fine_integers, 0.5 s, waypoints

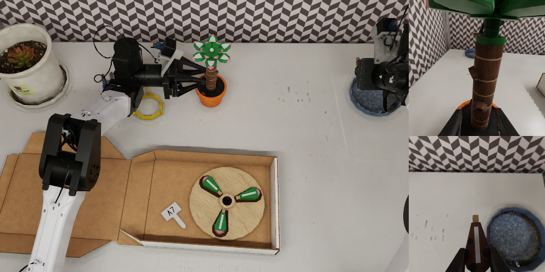R 541 -373 139, 67 6 -74, 4 -100 -5, 27. L 559 11 91, 0 -100 -1, -100 0 7, 37. Camera -1 -5 851, 46 1 -89, 1 -100 0
54068,-37349,13923,-28731,-378,-11143,2672,55899,1059,9112,12485,-11685,11522,3738

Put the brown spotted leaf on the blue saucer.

54926,-43628,11038,-30375,4153,-10091,1598,55642,7330,14122,12945,-12120,11684,3800
